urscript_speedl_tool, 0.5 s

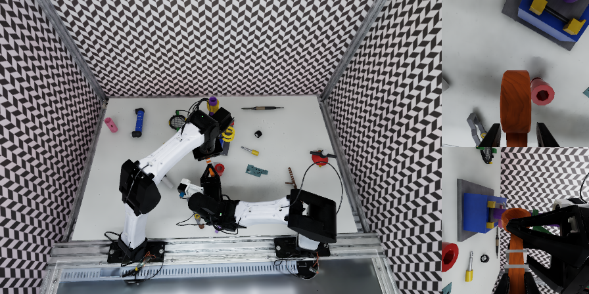R -22 774 347, -6 17 98, -9 -98 17, 14. L -38 782 404, -3 99 12, 95 -1 30, 35. Camera 943, 2 87 49, 100 -2 0

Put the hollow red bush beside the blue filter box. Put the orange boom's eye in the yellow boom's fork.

speedl(in_tool([0.000, 0.000, 0.000, 0.00, 0.00, 0.00]), a=5) # right
rq_move(255) # right
speedl(in_tool([-0.001, 0.000, 0.000, 0.00, 0.00, 0.00]), a=5) # left
rq_move(158) # left
